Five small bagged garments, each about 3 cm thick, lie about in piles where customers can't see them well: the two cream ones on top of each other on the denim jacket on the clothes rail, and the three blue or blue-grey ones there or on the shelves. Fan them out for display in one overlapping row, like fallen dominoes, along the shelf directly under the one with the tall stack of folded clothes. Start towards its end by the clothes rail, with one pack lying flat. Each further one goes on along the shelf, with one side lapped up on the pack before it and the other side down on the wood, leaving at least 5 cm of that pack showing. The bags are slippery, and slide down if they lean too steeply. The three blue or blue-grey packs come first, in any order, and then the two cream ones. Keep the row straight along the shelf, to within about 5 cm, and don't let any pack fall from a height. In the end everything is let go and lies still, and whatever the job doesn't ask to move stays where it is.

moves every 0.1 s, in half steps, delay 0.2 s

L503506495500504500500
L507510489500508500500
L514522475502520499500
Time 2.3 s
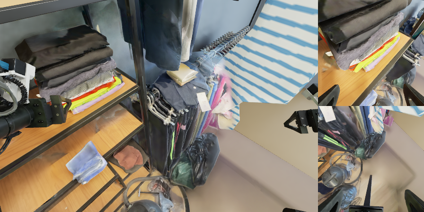C549 R620604323496588547600502505094 L425573319499552585600498502094

L522526462507530498500
L533530450513542497500
L539526450518548494500
L532508469519538496500
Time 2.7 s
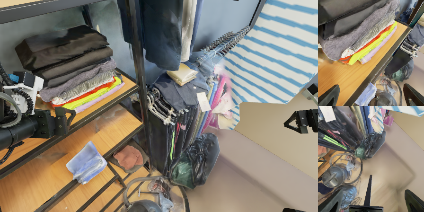C549 R620604323496588547600502505094 L427581314507556582600498493094

L538510472521540497500
L544516472524544495500
L536516478519538496500
L531520475521536497500
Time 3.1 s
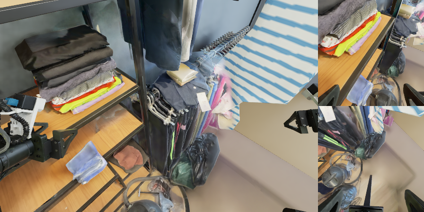C549 R620604323496588547600502505094 L431588306524553581597497474094

L529518472523536497500
L525526473521532499500
L521534474517530498500
L514538477517528498500
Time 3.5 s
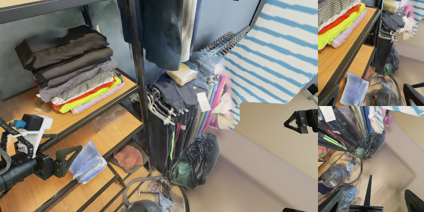C549 R620604323496588547600502505094 L433597300537550579591497459094

L511548474517526498500
L513552472517528496500
L517554471518528494500
L517556473520528493500
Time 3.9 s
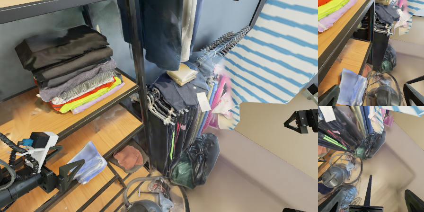C549 R620604323496588547600502505094 L433608295543549576588497452094

L522534479520526495500
L523534481525526492500
L524542479528526488500
L519556480528520486500
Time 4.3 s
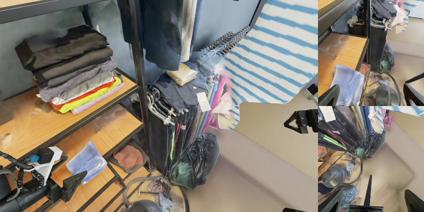C549 R620604323496588547600502505094 L433620292549545575585495448094

L515556487534522486500
L516556494541524483500
L513536497536520486500
L505530503535520490500
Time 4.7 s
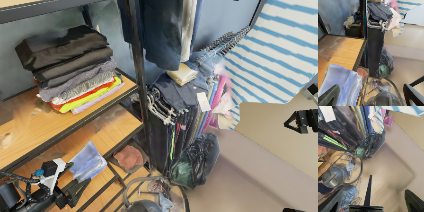C549 R620604323496588547600502505094 L432632291553535577584494446094

L492520515538518495500
L484520517532512495500
L474522522527508498500
L464516528528508503500
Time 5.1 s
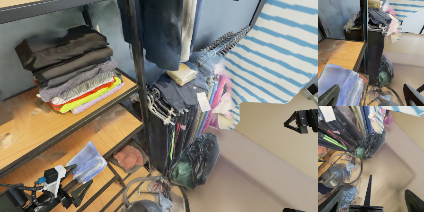C549 R620604323496588547600502505094 L430642293557523579582493443094

L450514535524504504500
L446504536521502505500
L456490530526502512500
L460478527527502517500
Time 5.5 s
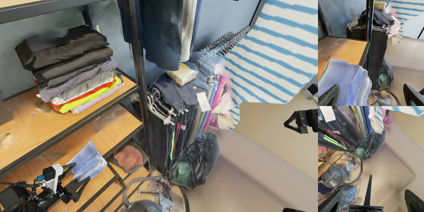C549 R620604323496588547600502505094 L423648298558519579581489443094

L463470526525500516500
L463468524520500511500
L471472520517500506500
L473474516514500503500
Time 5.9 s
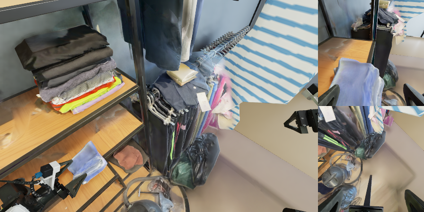C549 R620604323496588547600502505094 L418650301557518580582495443094

L481474512514502503500
L481474512514502501500
L481476512512500501500
L483480510511500498500
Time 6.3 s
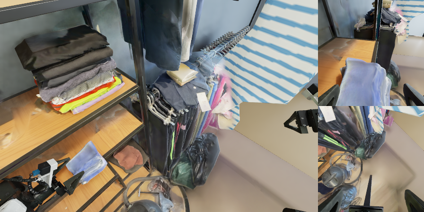C549 R620604323496588547600502505094 L414650303556518581583496444094

L486478509513500499500
L488478507511500498500
L492476506511502498500
L493474504511502498500
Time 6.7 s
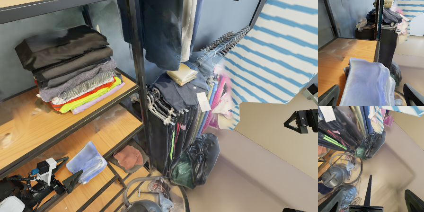C549 R620604323496588547600502505094 L413650304556518581583497444094

L495474503509502498500
L495476503509502496500
L500482500507500496500
L502490499502500492500
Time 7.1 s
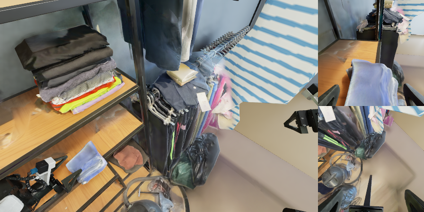C549 R620604323496588547600502505094 L412649305555517581583500444094

L503494497
L502500499
hold
hold
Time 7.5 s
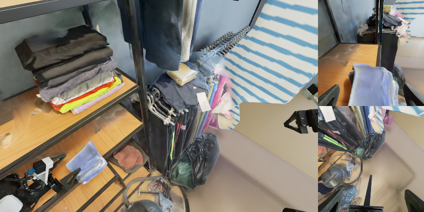C549 R620604323496588547600502505094 L411647305556514582582501443094

hold
hold
hold
L502504499
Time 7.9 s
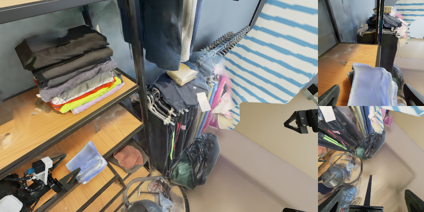C549 R620604323496588547600502505094 L411647305556514582583499444094

L502504499
L502508499497502503500
L504514501495502505500
L504520501490502508500
L503524503486500509500
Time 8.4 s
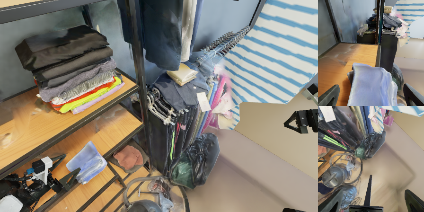C549 R620604323496588547600502505094 L411647305556514582583499444094

L501528502483500510500
L501530502483500512500
L500526502486498509500
L500526502486498509500
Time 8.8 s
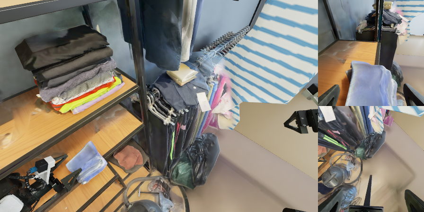C549 R620604323496588547600502505094 L412649305556518581582499443094

L500526502483498510500
L500530502483498512500
L498532501480498514500
L496532501480498514500
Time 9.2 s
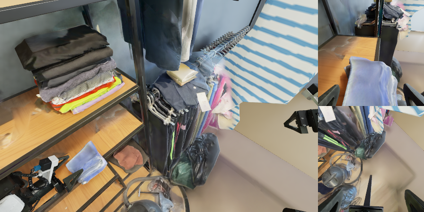C549 R620604323496588547600502505094 L413651305556524579582498443094

L496528501483498512500
L494526501483498512500
L494528501483498512500
L493532502480496514500
